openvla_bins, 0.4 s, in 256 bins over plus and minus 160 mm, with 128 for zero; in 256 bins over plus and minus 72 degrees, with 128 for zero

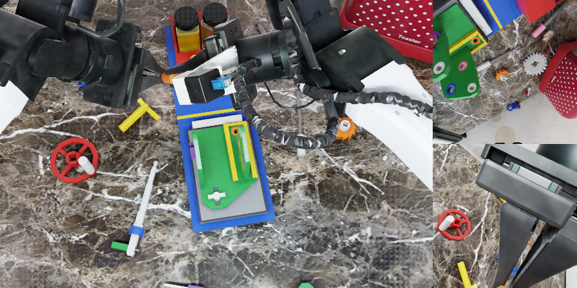R -49 -88 643, -91 13 39, -26 -92 -30, 14. L -82 -93 669, 55 5 83, 21 -97 -8, 7. Camera 853, -1 -36 -93

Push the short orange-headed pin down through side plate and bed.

128 129 127 128 128 127 0 128 128 128 128 128 128 92
